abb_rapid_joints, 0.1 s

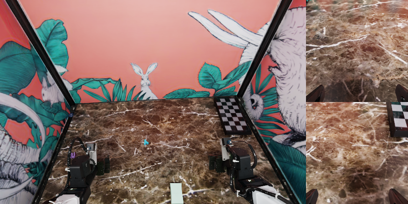R joints 8 60 17 5 6 4, 293 -278 73, 78 0 -63, 1 -100 2, 94. L joints -1 65 14 18 -2 2, 312 301 75, 84 2 -55, -2 -100 -6, 96. Camera -43 24 804, 70 0 -72, -4 -100 -3
T_ROB_R: MoveAbsJ [8.3,60.2,16.7,4.6,5.6,4.2], vmax, fine, tool0;
T_ROB_R: g_MoveTo 93.7;
T_ROB_L: MoveAbsJ [-1.2,65.0,14.0,18.2,-2.3,2.3], vmax, fine, tool0;
T_ROB_L: g_MoveTo 96.2;

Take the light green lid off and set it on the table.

T_ROB_R: MoveAbsJ [19.3,57.8,28.3,-21.5,14.0,16.1], vmax, fine, tool0;
T_ROB_R: g_MoveTo 89.9;
